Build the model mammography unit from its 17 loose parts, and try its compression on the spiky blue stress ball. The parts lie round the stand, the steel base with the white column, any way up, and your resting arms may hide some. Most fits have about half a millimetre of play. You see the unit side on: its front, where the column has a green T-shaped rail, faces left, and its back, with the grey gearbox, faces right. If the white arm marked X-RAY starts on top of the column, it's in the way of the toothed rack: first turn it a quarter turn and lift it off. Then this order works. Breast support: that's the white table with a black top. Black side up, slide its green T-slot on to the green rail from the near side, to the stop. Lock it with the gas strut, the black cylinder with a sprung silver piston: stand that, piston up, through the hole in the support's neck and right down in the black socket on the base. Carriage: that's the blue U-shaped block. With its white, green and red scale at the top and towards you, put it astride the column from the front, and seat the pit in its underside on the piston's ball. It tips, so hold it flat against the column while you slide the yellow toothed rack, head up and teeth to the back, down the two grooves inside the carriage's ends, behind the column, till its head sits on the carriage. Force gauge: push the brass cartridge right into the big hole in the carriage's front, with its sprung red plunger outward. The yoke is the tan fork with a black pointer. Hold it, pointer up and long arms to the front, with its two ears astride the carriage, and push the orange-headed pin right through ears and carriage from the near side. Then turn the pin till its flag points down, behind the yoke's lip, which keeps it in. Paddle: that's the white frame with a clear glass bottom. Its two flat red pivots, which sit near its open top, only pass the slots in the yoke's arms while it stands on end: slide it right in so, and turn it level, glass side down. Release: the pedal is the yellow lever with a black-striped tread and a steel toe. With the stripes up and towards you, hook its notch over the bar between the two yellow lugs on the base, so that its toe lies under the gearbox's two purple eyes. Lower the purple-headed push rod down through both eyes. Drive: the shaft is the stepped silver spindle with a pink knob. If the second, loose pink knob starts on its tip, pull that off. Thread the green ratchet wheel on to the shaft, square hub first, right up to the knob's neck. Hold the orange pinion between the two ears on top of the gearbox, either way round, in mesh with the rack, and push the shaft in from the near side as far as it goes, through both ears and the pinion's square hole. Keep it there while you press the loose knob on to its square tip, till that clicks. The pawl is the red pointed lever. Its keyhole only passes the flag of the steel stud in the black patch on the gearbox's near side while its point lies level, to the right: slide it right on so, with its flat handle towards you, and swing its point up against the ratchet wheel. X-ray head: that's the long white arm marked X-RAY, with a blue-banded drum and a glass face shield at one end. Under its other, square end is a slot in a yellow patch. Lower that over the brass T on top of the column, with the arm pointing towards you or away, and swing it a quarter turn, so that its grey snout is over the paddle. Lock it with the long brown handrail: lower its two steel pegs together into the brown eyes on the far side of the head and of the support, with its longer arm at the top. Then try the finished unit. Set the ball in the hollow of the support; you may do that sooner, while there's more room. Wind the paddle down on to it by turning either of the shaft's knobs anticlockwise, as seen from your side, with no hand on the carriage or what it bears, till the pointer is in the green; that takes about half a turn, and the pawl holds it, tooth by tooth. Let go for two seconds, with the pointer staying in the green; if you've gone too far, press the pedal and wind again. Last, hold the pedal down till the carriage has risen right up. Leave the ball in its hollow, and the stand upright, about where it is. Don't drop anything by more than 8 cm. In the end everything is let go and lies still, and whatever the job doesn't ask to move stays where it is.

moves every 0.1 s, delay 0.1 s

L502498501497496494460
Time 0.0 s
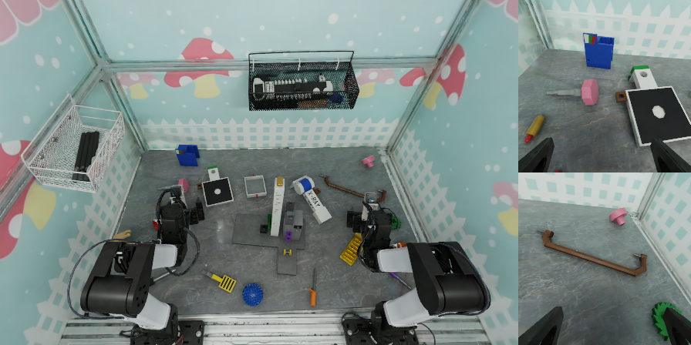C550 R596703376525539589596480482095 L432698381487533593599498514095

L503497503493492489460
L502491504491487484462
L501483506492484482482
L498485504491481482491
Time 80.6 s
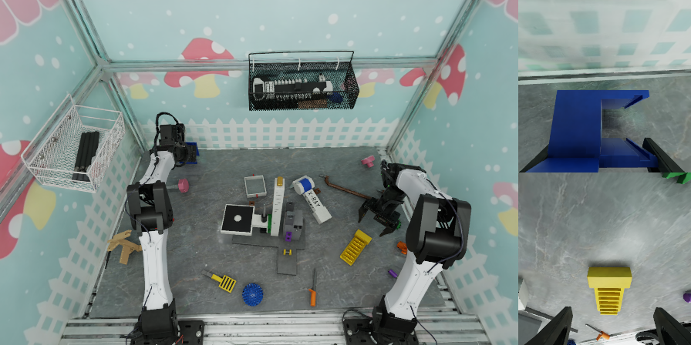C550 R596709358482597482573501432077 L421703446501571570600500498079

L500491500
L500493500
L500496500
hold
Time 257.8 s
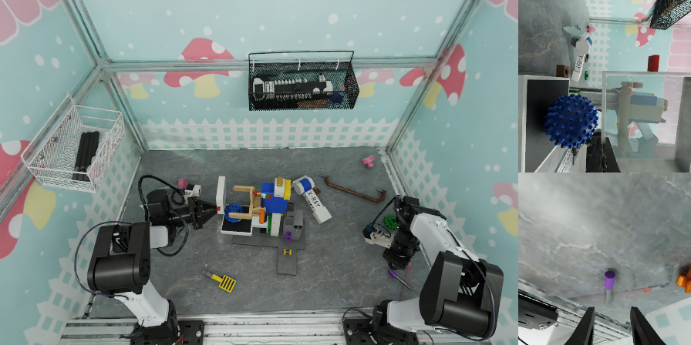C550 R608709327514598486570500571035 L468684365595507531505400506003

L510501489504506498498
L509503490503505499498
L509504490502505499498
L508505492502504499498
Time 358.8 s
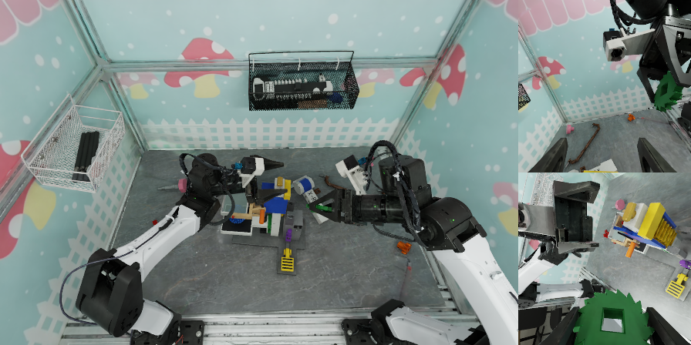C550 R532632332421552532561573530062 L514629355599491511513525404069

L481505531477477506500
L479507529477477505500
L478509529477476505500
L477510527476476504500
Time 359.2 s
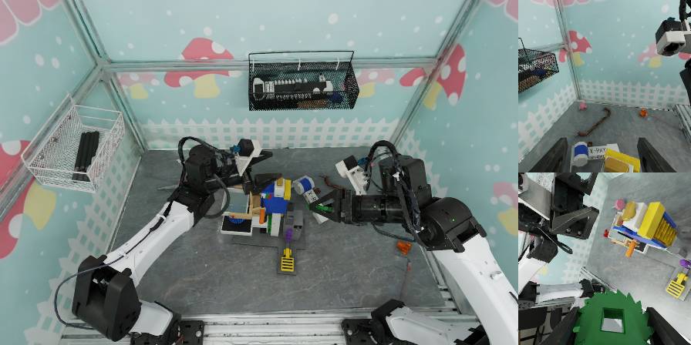C550 R532632332421552532561573530062 L509630366594501534534506406069

L476511526476476503500
L475511525476475502500
L474513524477475501500
L474515524477475500500
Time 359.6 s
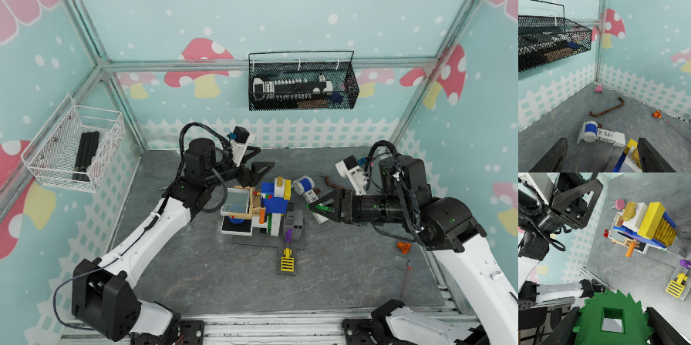C550 R532632332421552532561573530062 L503632375583514555556487418069

L474519525476474500500
L474522526476474499500
L474527527475474498500
L472531527475473498500
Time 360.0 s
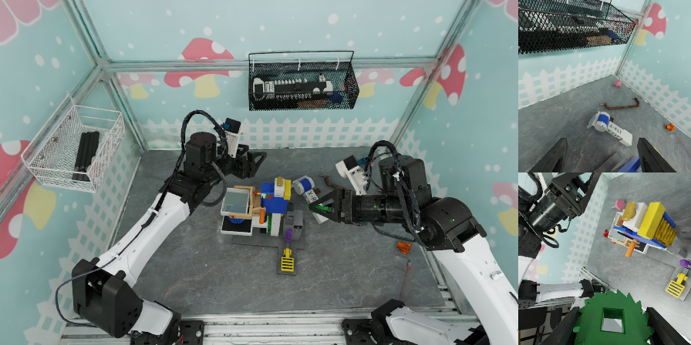C550 R532632332421552532561573530062 L496635382567526570574471439069

L471531526475473497500
L469530524477472497500
L467530522478472497500
L465531519479471497500
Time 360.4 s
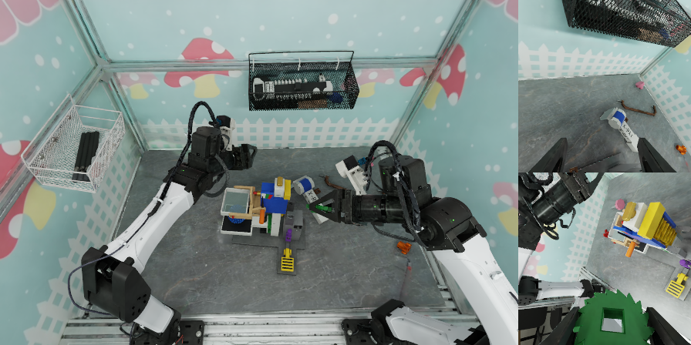C550 R532632332421552532561573530062 L488643391547542578586459470069

L464532518479471497500
L462533515480471497500
L461533514481470498500
L460534511482470498500
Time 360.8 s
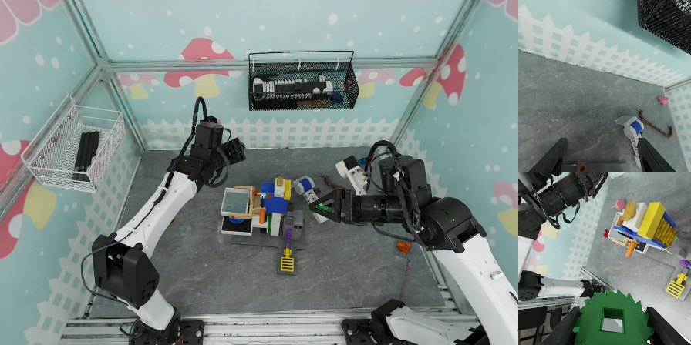C550 R532632332421552532561573530062 L477650398526555579588453504069

L459533509482470499500
L458534506483469500500
L457533503484469501500
L457534500485469502500
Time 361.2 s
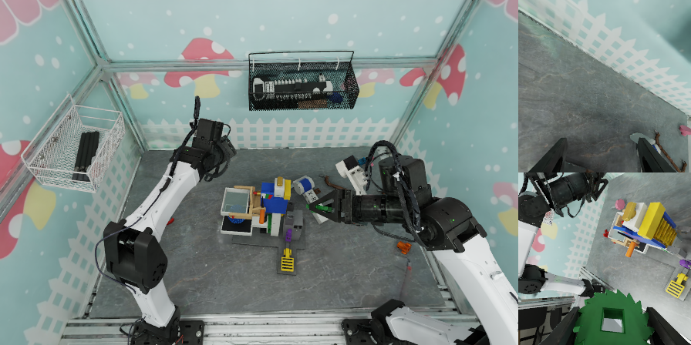C550 R532632332421552532561573530062 L466658403504567574581454537069

L457534498486469502500
L457533496487469504500
L457533495487469505500
L460533494489469506500
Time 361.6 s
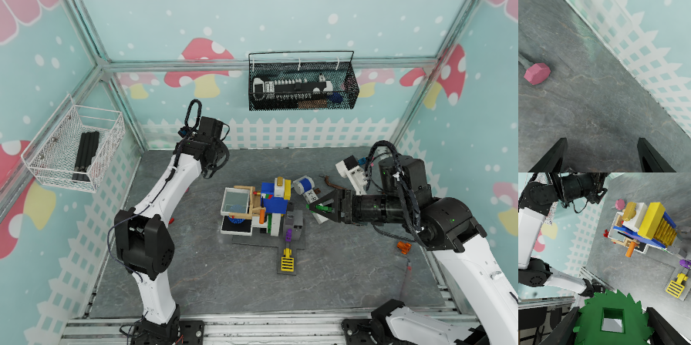C550 R532632332421552532561573530062 L454667405482575564566461564069

L461533494490469507500
L465536494491469508500
L468538495493469509500
L471544498494469509500
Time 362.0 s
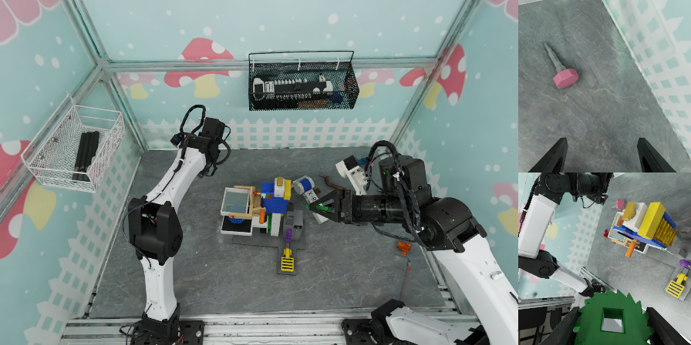C550 R532632332421552532561573530062 L445676407462578551545468583069

L473548499495469510500
L472553501495469509500
L470557500495469509500
L465559495494469508500
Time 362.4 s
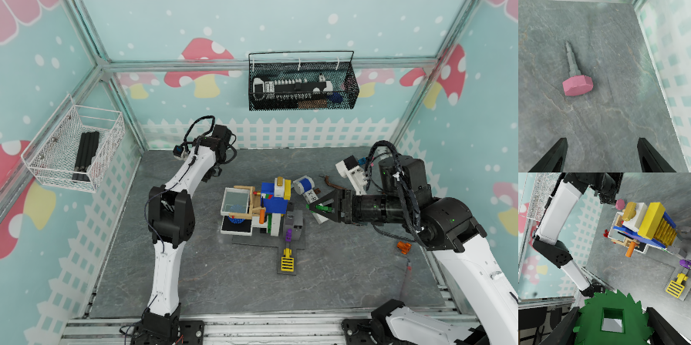C550 R532632332421552532561573530062 L439691411445576535521471594069

L461559489493470508500
L469540484493478507500
L480520481493487506500
L491503482493495506500
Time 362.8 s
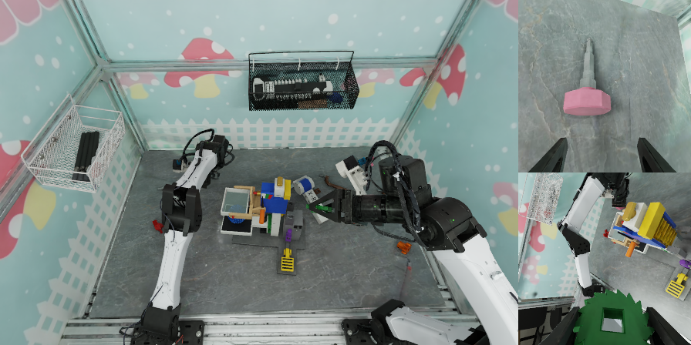C550 R532632332421552532561573530062 L430708413436575518495473596069

L495496486494498505500
L497498488494500505500
L497501487493500504500
L497503488493500504500
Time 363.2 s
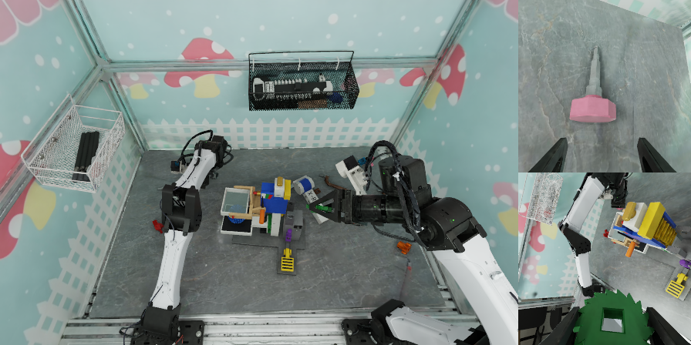C550 R532632332421552532561573530062 L428707412434573516492472596069

L497504491494500503500
L499504494496501502500
L500504497
L501504499
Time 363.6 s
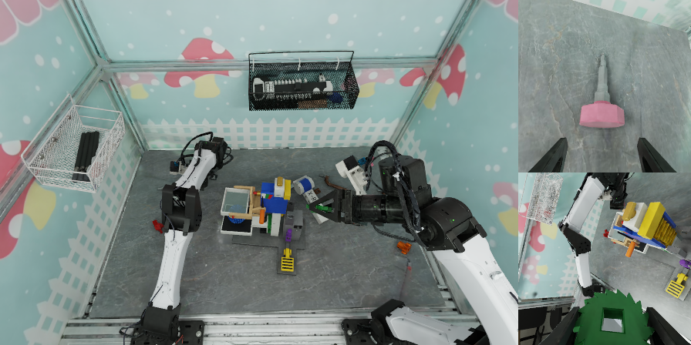C550 R532632332421552532561573530062 L427707409432572512492477597069

L502502501
L502500502
L502500502
L501500502
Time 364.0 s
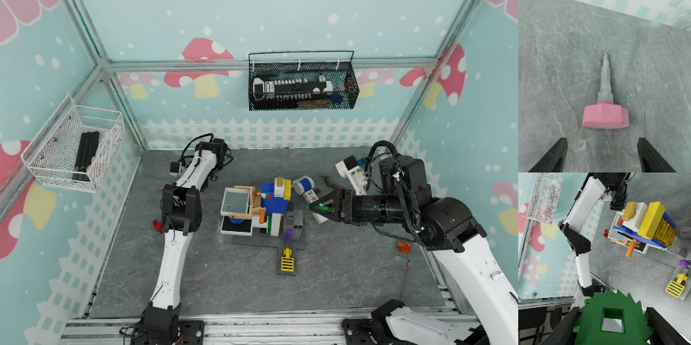C550 R532632332421552532561573530062 L427708409431572511492478597069

L501499502
hold
hold
hold
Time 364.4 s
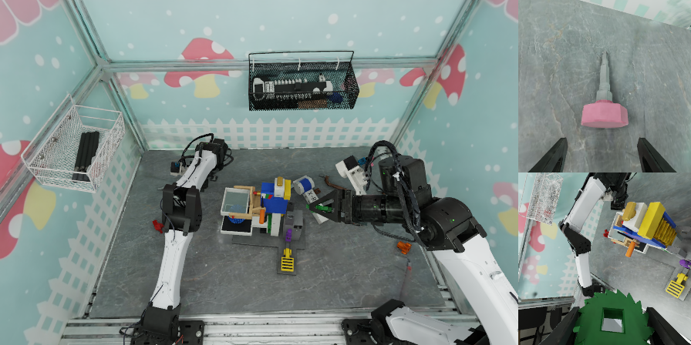C550 R532632332421552532561573530062 L427708409432572512493478597069

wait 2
L494504502
L489509504501500501500
L486512504
L488506504502500501500
L486502506503500501500
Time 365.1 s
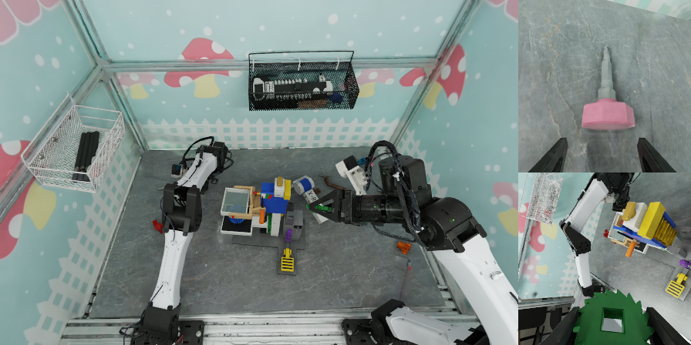C550 R532632332421552532561573530062 L427713409431572511495480598069

L486499506504500501500
L487496506504500501500
L488494506504499501500
L490488506505499500500
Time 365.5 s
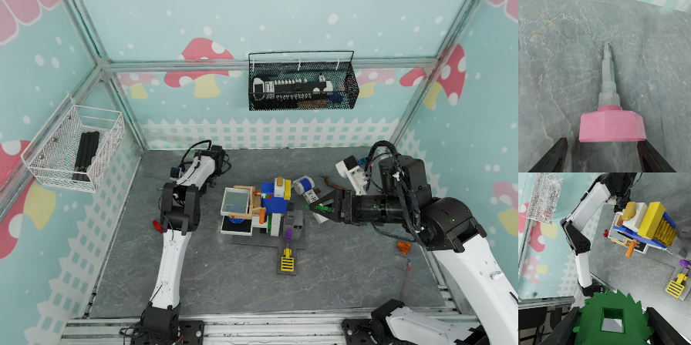C550 R532632332421552532561573530062 L424717409431572511496480598069

L490489505504499500500
L489492504504499500500
L490491504504499500500
L491490503503499500500
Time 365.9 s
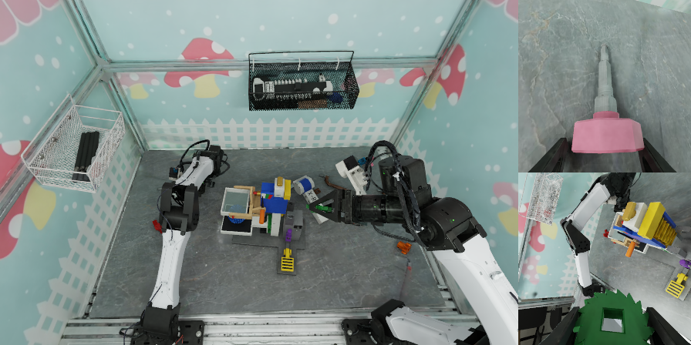C550 R532632332421552532561573530062 L423719410431571512496480598069

L493486504504499500500
L494486503504499500500
L495486503504499500500
L495486502504499500500
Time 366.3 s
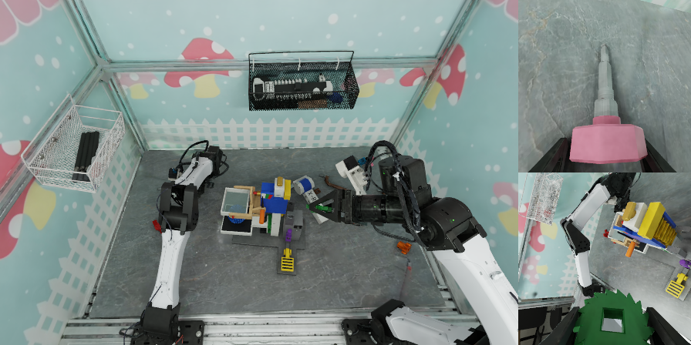C550 R532632332421552532561573530062 L422719410431571512496479598069

L495487502503499500500
L496490501
L498495501
hold
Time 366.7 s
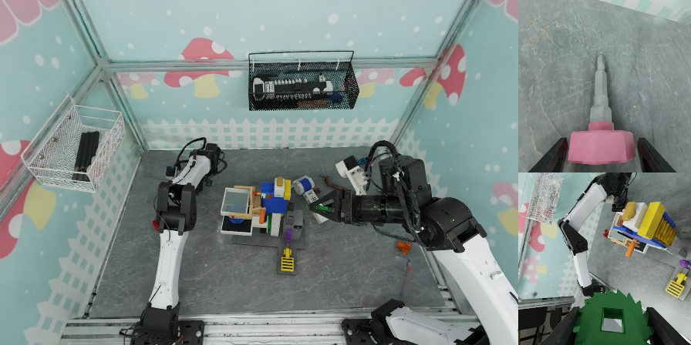C550 R532632332421552532561573530062 L421716411431571514495476597069

hold
hold
L501500500500500500460
L501500500500500500460
L501500500500500500460
